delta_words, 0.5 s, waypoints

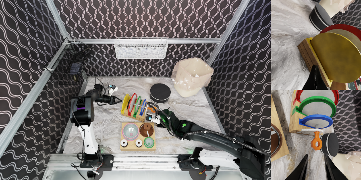R 135 725 383, -34 59 73, 23 -71 67, 35. L -127 784 530, 88 46 15, 44 -65 -62, 0. Camera 870, -1 77 63, 100 1 0

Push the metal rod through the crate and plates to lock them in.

R right 1 up 3 tipaway 1 tipleft 1 open 1 L left 5 down 3 away 3 ccw 1 tipleft 3
